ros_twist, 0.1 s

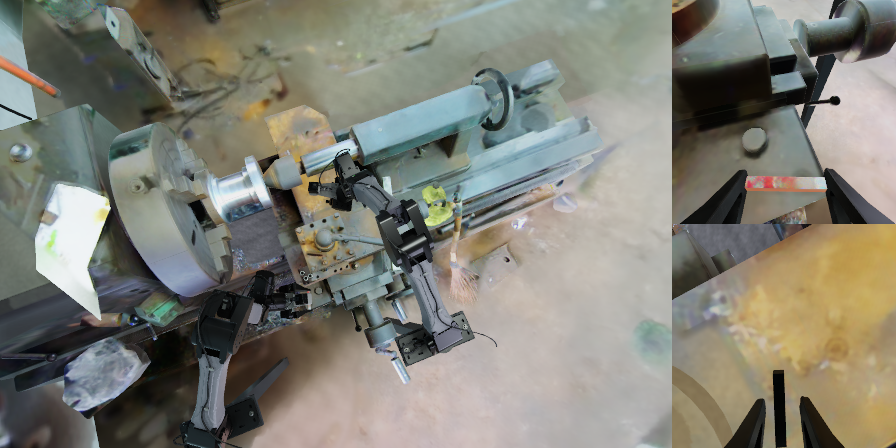R 511 -198 990, 20 34 -92, 89 -46 2, 29. L 232 0 918, -23 -79 -56, -96 27 2, 63. Camera 172 -91 2098, 23 -7 -97, -35 -94 -1

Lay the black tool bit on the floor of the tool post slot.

right_twist: {linear: {x: 0.003, y: -0.003, z: -0.004}, angular: {x: 0.00, y: 0.00, z: 0.00}}
right_gripper: {position: 0.030}
left_twist: {linear: {x: 0.000, y: 0.000, z: 0.000}, angular: {x: 0.02, y: -0.02, z: 0.00}}
left_gripper: {position: 0.045}
